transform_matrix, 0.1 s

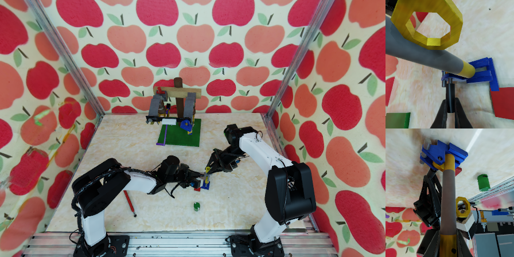R 256 -126 144, -21 66 -72, -96 -29 1, 20. L 280 -76 40, 27 -83 -49, -73 16 -67, 11. Camera -59 -56 798, 65 0 -76, 0 -100 0
right matrix: 0.203 -0.956 -0.212 0.256 -0.689 -0.293 0.663 -0.126 -0.696 0.012 -0.718 0.144; gripper: 0.020
left matrix: -0.633 -0.726 0.268 0.280 -0.532 0.157 -0.832 -0.076 0.562 -0.669 -0.486 0.040; gripper: 0.011

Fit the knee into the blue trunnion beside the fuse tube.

right gripper: 0.000
left matrix: -0.639 -0.723 0.263 0.278 -0.528 0.164 -0.833 -0.079 0.559 -0.671 -0.486 0.040; gripper: 0.000
